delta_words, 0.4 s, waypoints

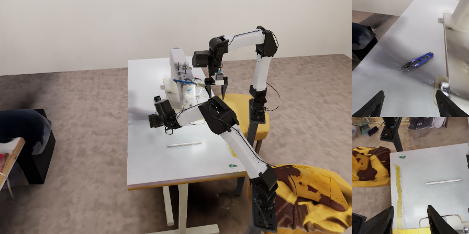R 190 663 1010, 8 76 -64, -100 6 -5, 54. L -94 831 1077, -35 49 80, 92 -1 40, 80. Camera 885, 0 61 79, 100 0 0

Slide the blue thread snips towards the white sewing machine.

R right 0 tipaway 0 open 1 L right 4 down 2 away 8 tipaway 1 cw 2 open 1
